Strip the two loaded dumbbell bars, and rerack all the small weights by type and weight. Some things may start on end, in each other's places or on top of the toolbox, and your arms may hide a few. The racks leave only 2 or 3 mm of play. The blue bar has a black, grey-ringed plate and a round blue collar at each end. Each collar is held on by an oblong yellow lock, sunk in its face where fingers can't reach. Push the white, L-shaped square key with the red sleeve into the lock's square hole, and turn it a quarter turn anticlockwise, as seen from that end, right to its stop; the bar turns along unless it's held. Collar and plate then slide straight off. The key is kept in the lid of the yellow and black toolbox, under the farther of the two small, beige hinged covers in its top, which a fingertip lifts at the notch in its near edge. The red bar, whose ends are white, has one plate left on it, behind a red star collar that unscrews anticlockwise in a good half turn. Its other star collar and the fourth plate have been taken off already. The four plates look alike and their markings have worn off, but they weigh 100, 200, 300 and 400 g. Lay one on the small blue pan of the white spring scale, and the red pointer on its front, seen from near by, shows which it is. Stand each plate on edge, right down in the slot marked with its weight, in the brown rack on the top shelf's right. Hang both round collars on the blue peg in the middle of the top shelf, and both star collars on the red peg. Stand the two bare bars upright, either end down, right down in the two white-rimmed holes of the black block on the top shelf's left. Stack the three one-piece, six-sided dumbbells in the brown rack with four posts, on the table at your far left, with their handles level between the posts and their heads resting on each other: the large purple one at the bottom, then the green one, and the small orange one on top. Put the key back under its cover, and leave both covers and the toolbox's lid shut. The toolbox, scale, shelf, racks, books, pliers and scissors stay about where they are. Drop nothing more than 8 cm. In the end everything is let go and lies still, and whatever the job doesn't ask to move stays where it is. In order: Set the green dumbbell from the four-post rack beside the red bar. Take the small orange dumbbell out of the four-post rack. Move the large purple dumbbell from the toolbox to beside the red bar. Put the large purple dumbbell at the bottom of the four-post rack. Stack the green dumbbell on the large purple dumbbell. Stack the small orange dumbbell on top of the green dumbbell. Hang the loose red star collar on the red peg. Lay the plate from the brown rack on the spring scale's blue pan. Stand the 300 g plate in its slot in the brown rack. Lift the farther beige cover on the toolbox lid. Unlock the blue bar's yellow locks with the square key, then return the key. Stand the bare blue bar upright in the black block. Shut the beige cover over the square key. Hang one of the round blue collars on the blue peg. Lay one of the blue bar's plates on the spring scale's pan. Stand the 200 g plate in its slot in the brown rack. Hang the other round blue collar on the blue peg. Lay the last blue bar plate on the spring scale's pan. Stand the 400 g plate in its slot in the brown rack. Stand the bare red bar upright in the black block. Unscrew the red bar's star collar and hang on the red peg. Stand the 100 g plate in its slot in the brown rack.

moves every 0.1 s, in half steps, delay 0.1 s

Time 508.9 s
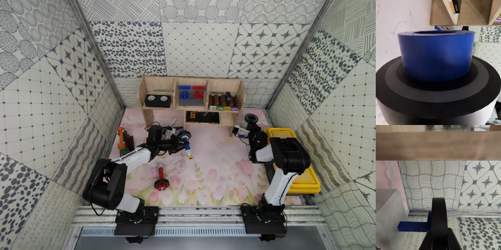C551 R604679409509502600499400502016 L506676364590534526533406509024

R498492501501500502485
R500498500500500500485
R499504498
R499508498496500501490
R499508498
R499506498
R499506498
R500506500
R500504500
R500504500
R500504500
hold
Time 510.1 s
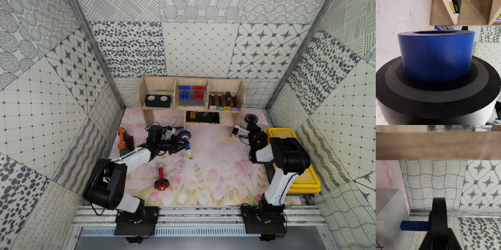C551 R604680408508503600499400503016 L506676364590534526533406509024

hold
hold
hold
hold
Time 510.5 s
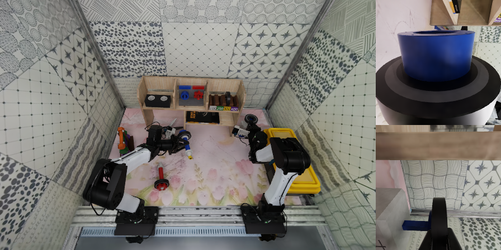C551 R604680408508504600499400504016 L506676364590534526533406509024

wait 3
R499486498498500501490
R499474498494500500490
R501448496492502502490
R501426496493502504490
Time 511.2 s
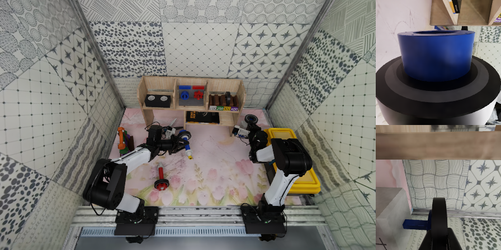C551 R604679408509507599500400507016 L506676364590534526533406509024

R500410479493506517490
R498400467492510528490
R492384442495514544490
R487370422498518558490
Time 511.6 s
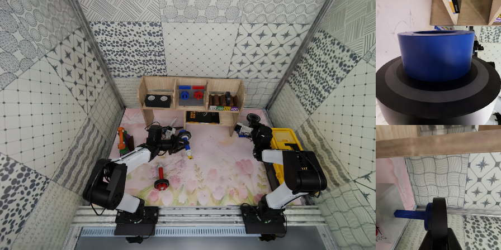C551 R604670402509517598509402516016 L506676364590534526533406509024

R487358409501522563490
R487354403502522565490
R489354403504522564490
R491360402503522562490
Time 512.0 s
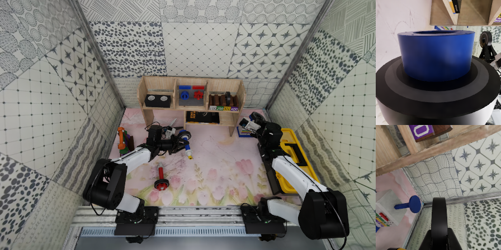C551 R599647386511521597541410515016 L506676364590534526533406509024

R489360403503520562490
R487356401506520563490
R470364409510512564490
R456372416513504565490
